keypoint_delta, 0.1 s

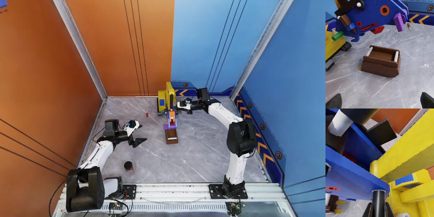R 97 671 576, -88 43 21, -4 -50 87, 14. L -121 697 405, 88 29 36, 38 0 -93, 95. Camera 874, 0 76 65, 100 0 0

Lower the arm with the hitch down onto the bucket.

R497504474496493491495510468 L500500500498500504502500496
